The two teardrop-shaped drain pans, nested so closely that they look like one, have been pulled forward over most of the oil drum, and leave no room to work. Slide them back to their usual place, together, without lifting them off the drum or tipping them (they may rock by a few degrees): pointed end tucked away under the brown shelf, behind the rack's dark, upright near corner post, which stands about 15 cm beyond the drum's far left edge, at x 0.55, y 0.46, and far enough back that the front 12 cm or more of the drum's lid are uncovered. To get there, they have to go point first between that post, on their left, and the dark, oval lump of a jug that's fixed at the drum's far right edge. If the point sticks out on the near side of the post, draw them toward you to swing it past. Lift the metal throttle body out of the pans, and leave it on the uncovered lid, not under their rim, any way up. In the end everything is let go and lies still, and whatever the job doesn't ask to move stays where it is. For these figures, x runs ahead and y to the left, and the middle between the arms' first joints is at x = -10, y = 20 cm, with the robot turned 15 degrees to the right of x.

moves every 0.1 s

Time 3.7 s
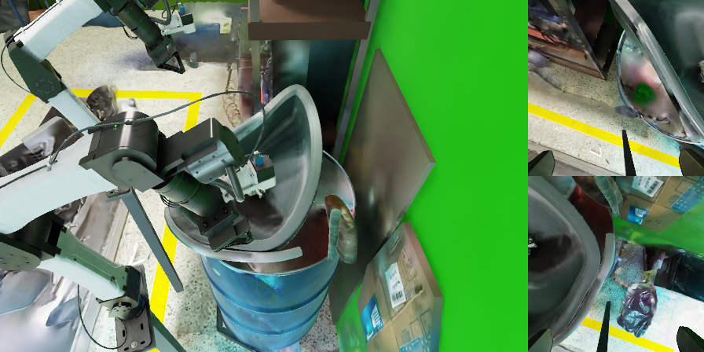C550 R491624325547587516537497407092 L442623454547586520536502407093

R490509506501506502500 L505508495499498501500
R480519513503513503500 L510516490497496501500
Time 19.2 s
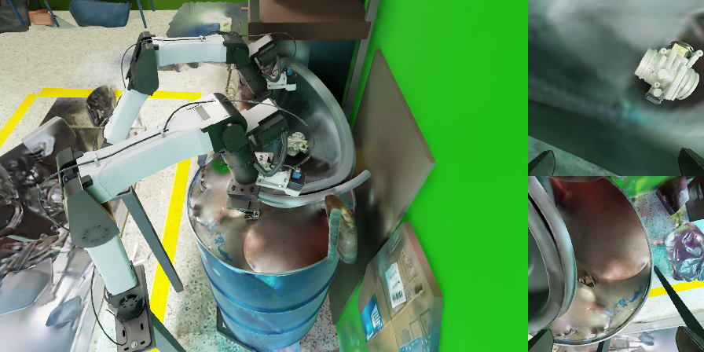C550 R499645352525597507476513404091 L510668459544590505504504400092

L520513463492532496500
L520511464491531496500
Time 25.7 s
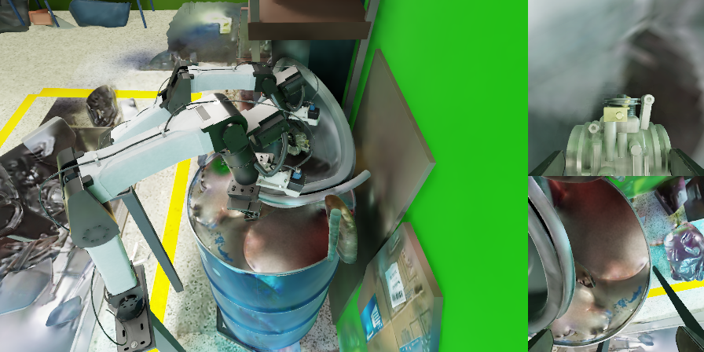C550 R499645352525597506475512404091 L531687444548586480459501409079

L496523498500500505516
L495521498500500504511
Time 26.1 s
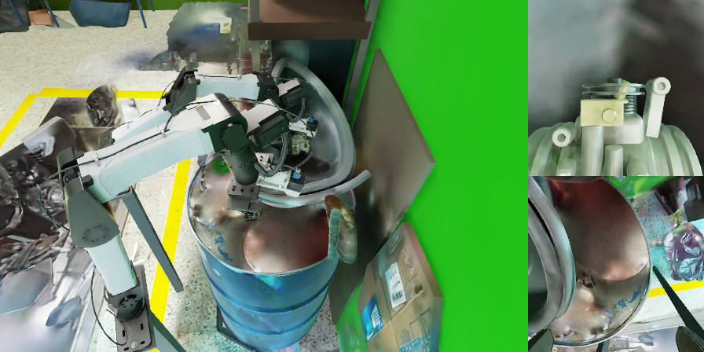C550 R499645352525597506475512404091 L529697443541589479460497409092

L504481501500500496500
L504481501501500496500
L504482501501500496500
L504482501500500496500
L503483501500500496500
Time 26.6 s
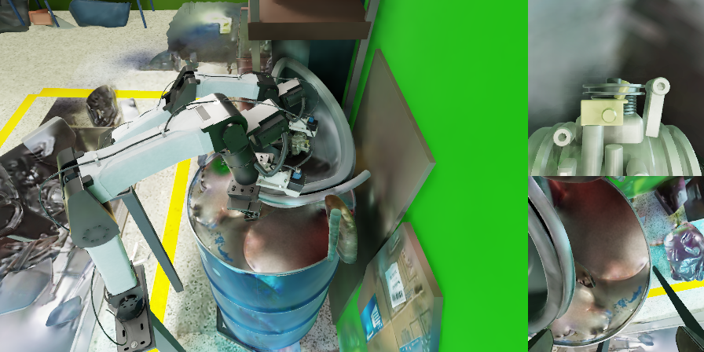C550 R499645352525597506475512404091 L529697443541589479460497409092

L503483501500500497500
L503487500
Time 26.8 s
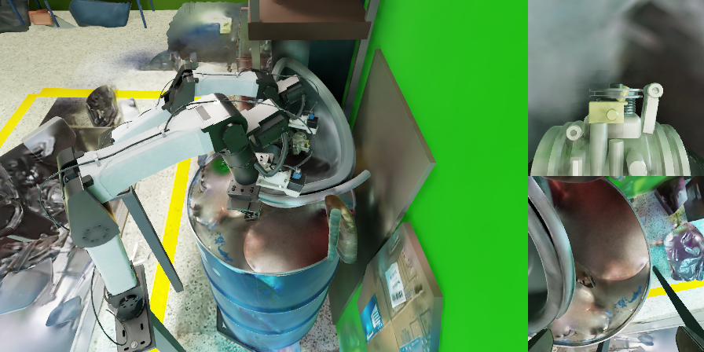C550 R499645352525597506475512404091 L530694443544588480460499409092

L501494500
hold
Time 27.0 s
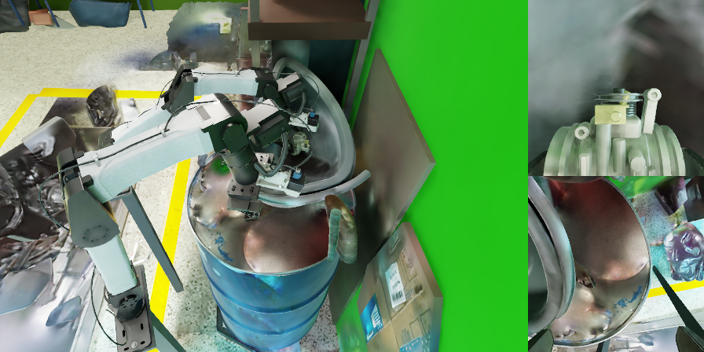C550 R499645352525597506475512404091 L530692443544587480460500409092

L498503499
L498503499
L498503499
L499502499
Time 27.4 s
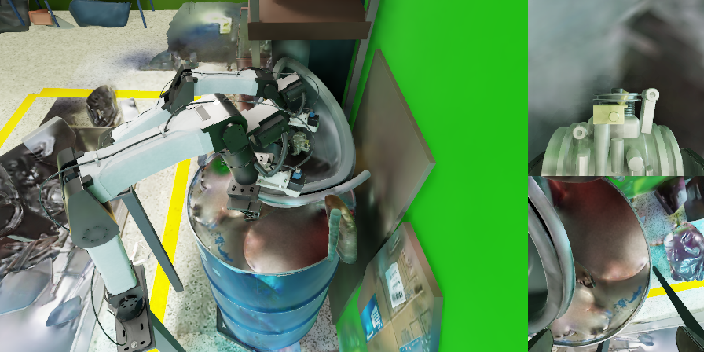C550 R499645352525597506475512404091 L530692443544587479459499409092

L499502500
hold
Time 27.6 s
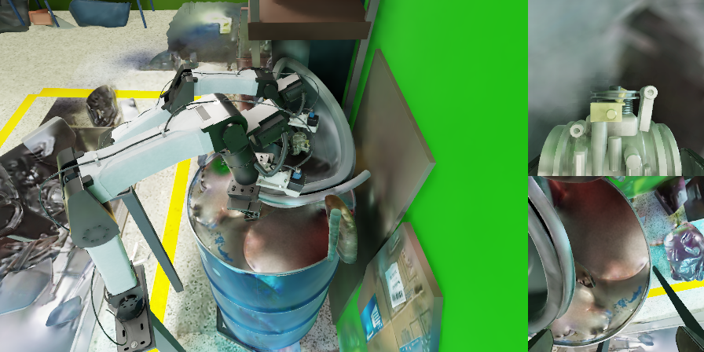C550 R499645352525597506475512404091 L530693443543588479459498409092

hold
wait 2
L501501500500500499492
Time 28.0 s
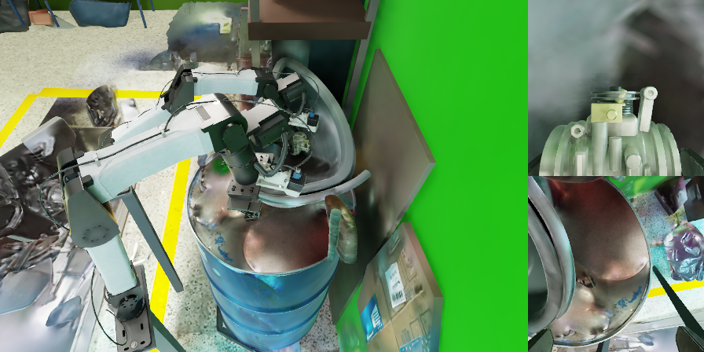C550 R499645352525597506475512404091 L530692443544587479459499409090

L501502500500500500492
L500503500500500500484
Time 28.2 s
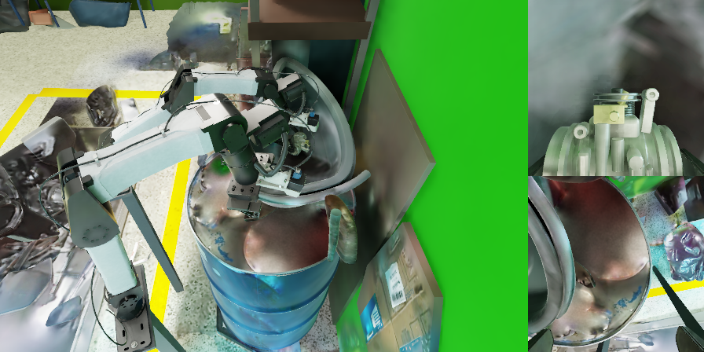C550 R499645352525597506475512404091 L530692443544587479459499409085

L499503500500500500484
L499503500500500501484
